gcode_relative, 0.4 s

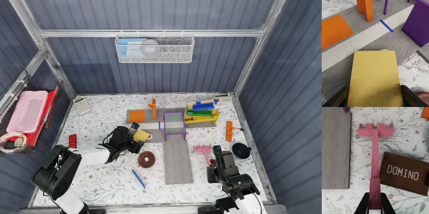R 165 -282 117, 50 2 -86, 3 -100 -1, 14. L 359 85 60, 60 -41 -68, -56 -83 0, 73. Camera -113 -45 925, 63 0 -78, -2 -100 -1

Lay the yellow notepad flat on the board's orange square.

T1 G91 G1 X0.0 Y0.0 Z0.0 A0.0 B0.0 C0.0 S0.0
T2 G91 G1 X51.7 Y17.2 Z2.2 A0.2 B0.4 C11.7 S67.2
